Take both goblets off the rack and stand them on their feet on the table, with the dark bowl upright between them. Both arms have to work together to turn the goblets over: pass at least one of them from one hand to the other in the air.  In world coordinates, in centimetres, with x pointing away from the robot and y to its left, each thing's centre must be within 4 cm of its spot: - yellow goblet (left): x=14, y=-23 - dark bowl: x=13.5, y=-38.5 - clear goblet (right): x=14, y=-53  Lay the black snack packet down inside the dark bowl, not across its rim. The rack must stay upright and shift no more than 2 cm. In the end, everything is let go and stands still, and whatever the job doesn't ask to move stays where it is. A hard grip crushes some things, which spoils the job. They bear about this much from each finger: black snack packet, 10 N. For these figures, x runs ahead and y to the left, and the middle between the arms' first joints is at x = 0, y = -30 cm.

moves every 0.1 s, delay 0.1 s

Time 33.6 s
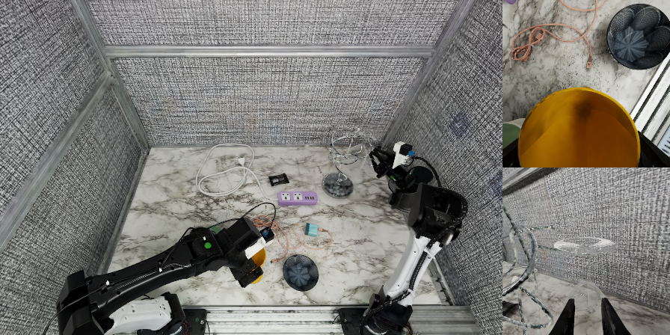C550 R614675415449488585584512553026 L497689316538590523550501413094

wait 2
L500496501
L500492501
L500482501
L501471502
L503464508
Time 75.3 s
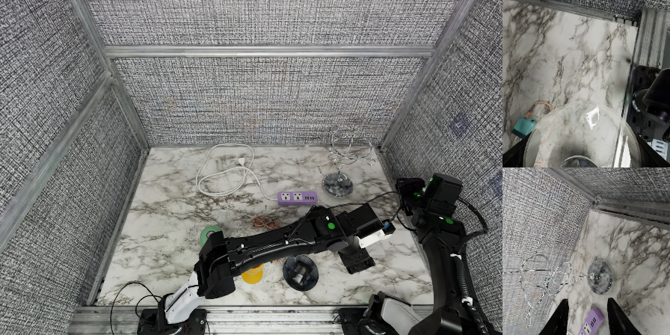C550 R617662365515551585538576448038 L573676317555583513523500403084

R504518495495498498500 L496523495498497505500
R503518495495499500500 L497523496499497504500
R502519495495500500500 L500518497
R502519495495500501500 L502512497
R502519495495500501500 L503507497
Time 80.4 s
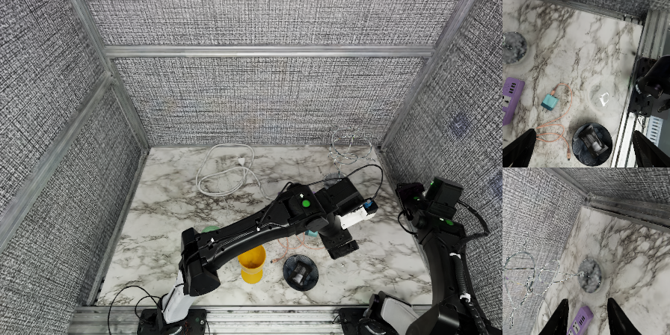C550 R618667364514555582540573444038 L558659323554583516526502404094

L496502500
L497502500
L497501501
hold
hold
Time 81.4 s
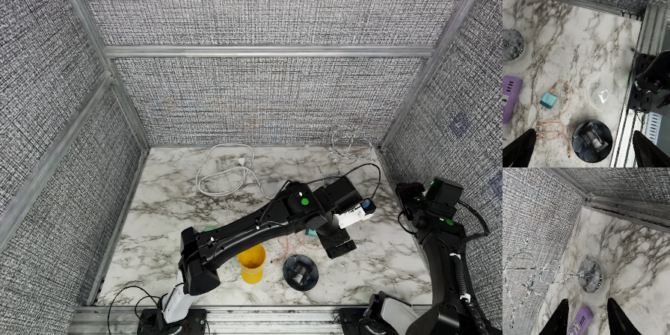C550 R618667364514555582540573444038 L556659323553584514525500403094

hold
hold
hold
hold
hold
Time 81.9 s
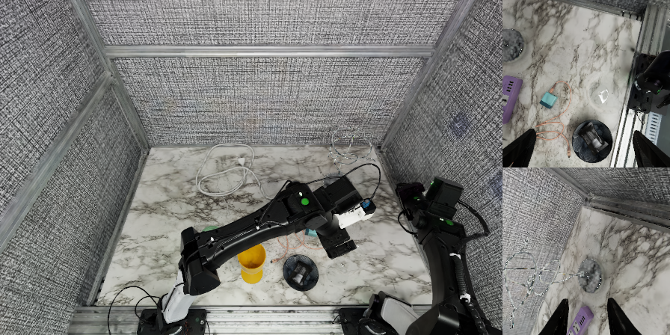C550 R618667364514555582540573444038 L556659323553584514525500403094

hold
hold
hold
hold
hold
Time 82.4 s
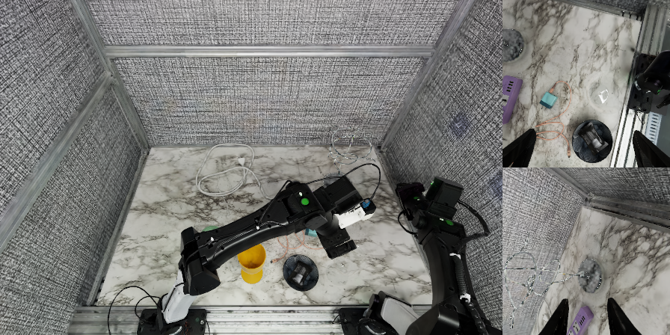C550 R618667364514555582540573444038 L556659323553584514525500403094

done
